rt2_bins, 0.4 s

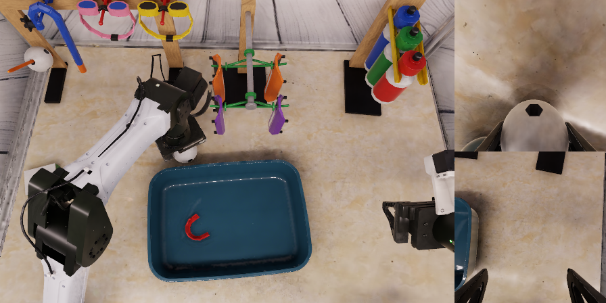R 252 -329 218, 52 6 -85, 10 -100 -1, 87. L 417 112 41, 0 0 -100, 51 -86 0, 62. Camera 154 -4 754, 34 1 -94, 2 -100 0

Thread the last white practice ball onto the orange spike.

0 128 128 128 128 128 128 15 127 127 144 128 128 128 124
